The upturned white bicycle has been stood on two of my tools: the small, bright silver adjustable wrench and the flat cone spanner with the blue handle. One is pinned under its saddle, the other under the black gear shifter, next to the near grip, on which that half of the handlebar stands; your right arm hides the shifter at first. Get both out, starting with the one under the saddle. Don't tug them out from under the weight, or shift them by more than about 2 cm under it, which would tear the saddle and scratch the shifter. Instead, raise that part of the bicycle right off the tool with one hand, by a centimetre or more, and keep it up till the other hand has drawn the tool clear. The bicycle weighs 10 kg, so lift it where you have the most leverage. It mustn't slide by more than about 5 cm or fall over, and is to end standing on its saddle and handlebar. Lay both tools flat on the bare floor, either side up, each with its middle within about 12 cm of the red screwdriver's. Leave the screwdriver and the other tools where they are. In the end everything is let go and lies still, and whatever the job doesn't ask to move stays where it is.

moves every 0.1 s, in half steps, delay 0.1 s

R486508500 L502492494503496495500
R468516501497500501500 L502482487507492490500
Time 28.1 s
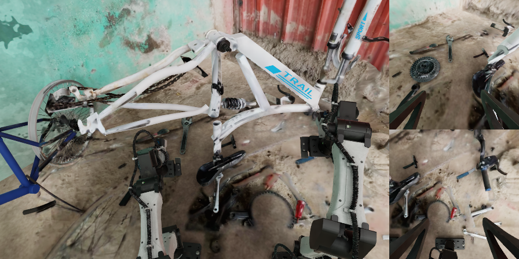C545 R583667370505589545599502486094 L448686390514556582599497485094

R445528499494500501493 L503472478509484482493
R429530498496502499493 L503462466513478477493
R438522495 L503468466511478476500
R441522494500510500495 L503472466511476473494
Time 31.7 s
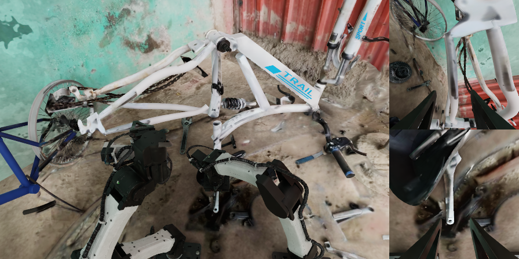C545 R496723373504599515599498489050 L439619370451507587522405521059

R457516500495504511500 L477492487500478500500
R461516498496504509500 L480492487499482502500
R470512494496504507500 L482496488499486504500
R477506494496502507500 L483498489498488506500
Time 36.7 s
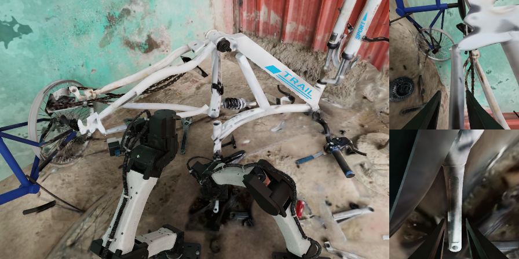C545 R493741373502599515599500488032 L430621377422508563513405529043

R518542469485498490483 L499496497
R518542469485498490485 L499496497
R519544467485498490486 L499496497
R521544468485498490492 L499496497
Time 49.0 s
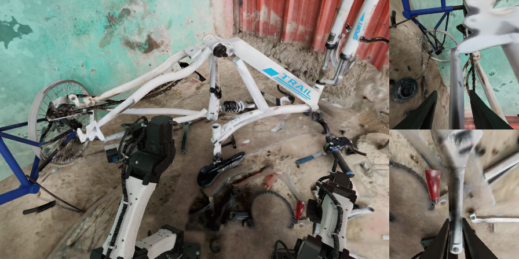C545 R583723335503599512592502461022 L426625375422510561511405530056

R504496505
R504496505
R502496504
R502498504
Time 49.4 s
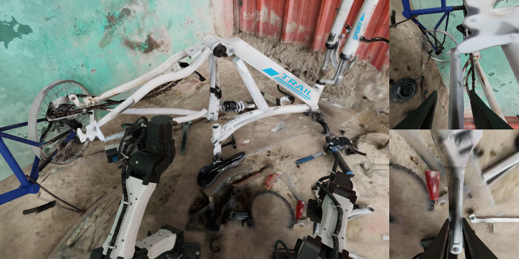C545 R584723335504599513592501460022 L426625375421510561511405530056

R502498504
R502498504
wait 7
R498508499 L503500495501504498500
R498514499 L505498489503506499500
R497532498 L509496482504512498500
R494550494 L514496476504518498500
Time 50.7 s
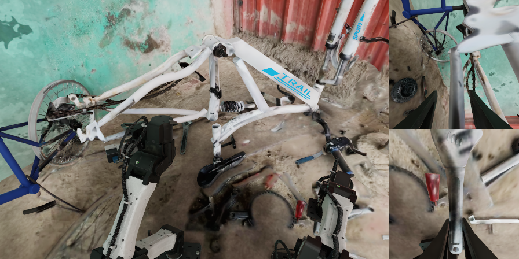C545 R584723336505599515592501460022 L427626375422510561512405531056

R491566489 L522494471507524497500
R490570486495502504490 L524500471504528498500
R492566490 L534510482500534500500
R494562494 L538516489496536502500
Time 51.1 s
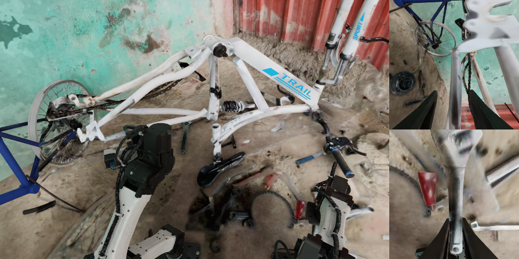C545 R584730336506599515592501460022 L430624371430509571512404524056

R493556496 L557528509488542507500
R493552493 L572532519487548508500
R494546491 L582536528485550512500
R492542490 L589536533486550510500
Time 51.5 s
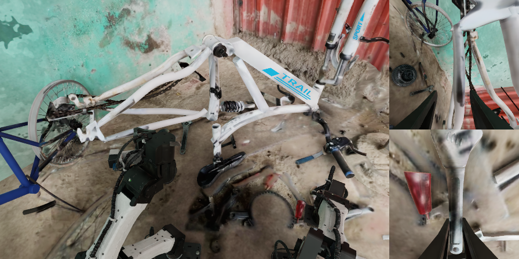C545 R584736336506599515591501459022 L438629372444509582521406525056

R491536489 L575524528489540505500
R491530489 L578520528492540504500
R490528486495498504490 L585524530491540506500
R488528485495498504490 L589528533490540508500
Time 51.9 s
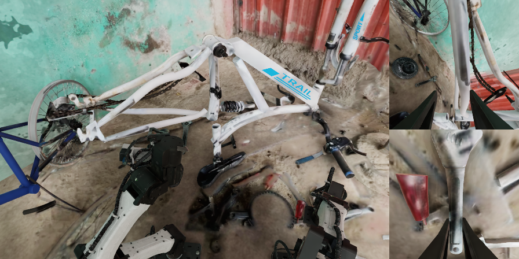C545 R585738337507598516591501459022 L448633376458512590531409527056

R486528481494498506490 L595528534489540509500
R484526480494498506490 L598528534489542509500
R485524483492498504490 L597528531489542509500
R485522483492498504521 L600528530491542511500
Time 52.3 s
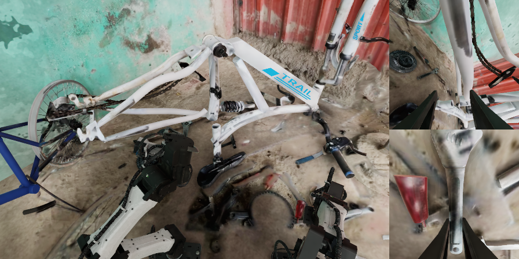C545 R585739337507598517591500459022 L459639381471516594543414527056

R485522483492498504521 L604528528491542511500
R484524477491498506514 L603526525492540509500
R478526468487498508500 L604528524491540511500
R474526466486498510500 L603528523491542511500
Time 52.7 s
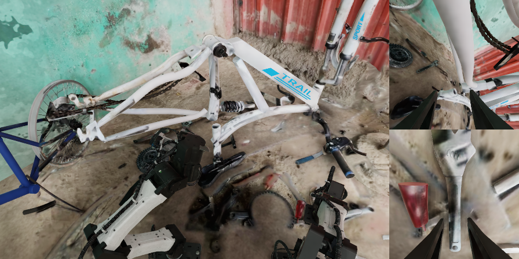C545 R587738339510597520591500459042 L472645385484520597554420526056

R474528463485498512500 L598528519492540509500
R472528462485498512500 L602528517493542510500
R472528462485498512500 L607530516493542510500
R471528464483498511500 L602526513494542508500
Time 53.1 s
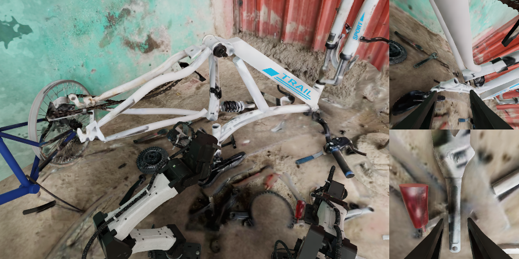C545 R587738339510597521591499459042 L484652390495526596566429523056

R471520464483498511500 L602526513494542508496
R472512462485498512500 L603528511496542509500
R472506462485498512500 L603526511496540509500
R474490463482498512500 L604528509496542509500
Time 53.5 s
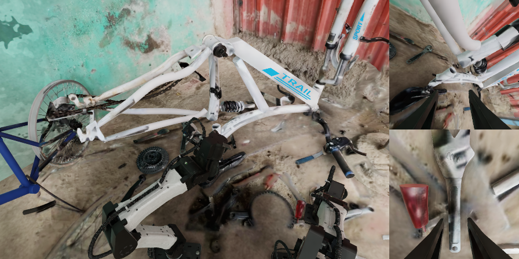C545 R587737340510597522591499459042 L496659393507531595576437515053

R472480462481496514500 L605528508496542509500
R469480460481496514500 L602524506497542508500
R472482462478494514500 L605528505497544508500
R477486466477494516500 L605528505497544508500
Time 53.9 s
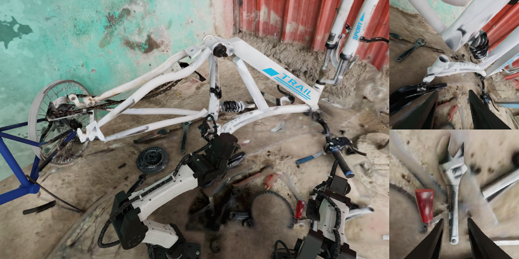C545 R588730342512596524591499459042 L507667396517536592584445506053

R481490468474492517500 L602524503498542506500
R491494477473488516510 L603524504500544507500
R496498485472486517510 L606522503501544506500
R499500487473484516505 L603514501502542501500
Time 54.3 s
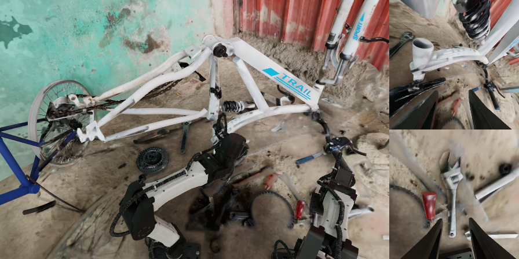C545 R591724345511597522592498461049 L518676398527543586589455495053

R503500492474484514506 L604512502503544502500
R504500493476482515506 L608508504504546501500
R503502492474484517500 L605500505506544499500
R504506493473484516505 L608498507507544497500
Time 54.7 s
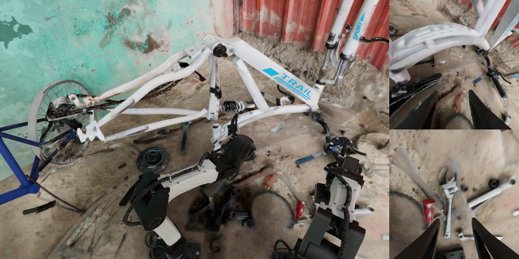C545 R597719351511597521594497466057 L529686400535549580591464481053

R503508495473482516505 L611496507507546497500
R501510491473482516500 L605492508508544496500
R504514491473482516500 L607498506507544497500
R506516492472484517500 L607502509509546497500
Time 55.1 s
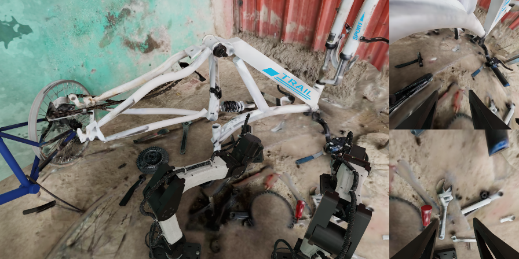C545 R604715358510598519596496472061 L540694401545553572589471466053

R504520491472484517500 L602498510508542496500
R504522493472484517505 L600502512509544497500
R506524492473484516505 L601502514511546495500
R502528489473486516500 L594498514510542492500
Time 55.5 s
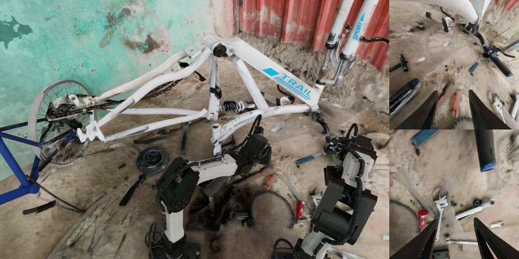C545 R610712364509598518597495477065 L550701403552557564584478451053

R504532491472486517500 L595504516512544493500
R506534492472484517500 L598506515512546493500
R505536489472486517500 L595500513512544493500
R505536489472486517500 L595504513512546493495
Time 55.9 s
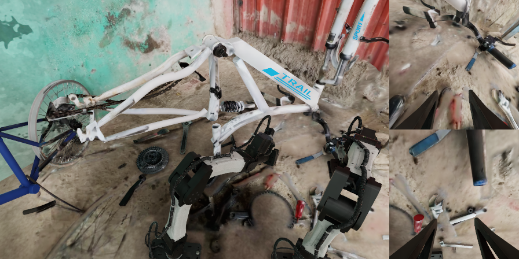C545 R616712371509598517598494482066 L560709406559559555576483437053

R506538492470484516500 L595508513513548492495
R502536489472486517500 L589502511513544492500
R504538491472486517500 L589510511513546492500
R507540490469486518500 L592512511514548493500
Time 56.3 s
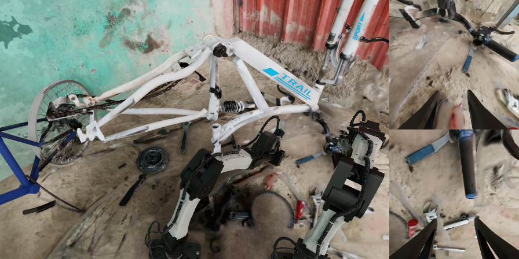C545 R622711378509598516599493487066 L570716409566559546564488424048

R503540488469486518500 L584506508513544492500
R507544490469484518500 L579514504512544493500
R510544492468484519500 L577518503512546496500
R516544498468484519500 L575516502511544495500
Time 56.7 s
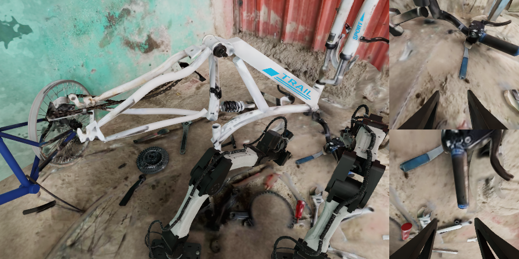C545 R629711385509599514599492493066 L580722413572558538550494414048

R512546496468484519500 L561520495507540497500
R499548483467486521500 L545518487503534499500
R487550465461484522500 L534518482500530500500
R482552452458486523500 L528518480497528501500
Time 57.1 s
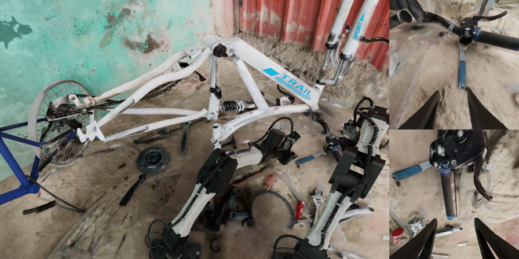C545 R637711393509599513600491498066 L587726415576557531538501407048

R479554445458486523500 L523520479494526501500
R476556443460488524500 L521520480493524500500
R473552443464490522500 L518514481491520499500
R469550446467494521500 L515506481492516497500
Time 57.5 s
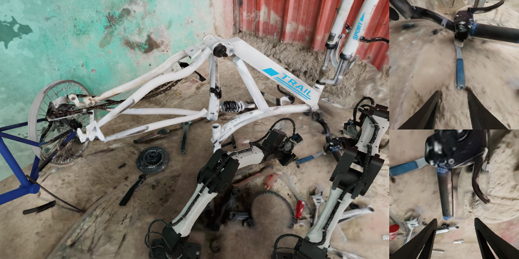C545 R639712393508599508600491503066 L588730414576559526530502405048

R467548449469494521500 L517498482492512494500
R469546453471496522500 L517494485493512493500
R469544460475496519500 L519488486494508491500
R468544465478498519500 L519482489495506489500
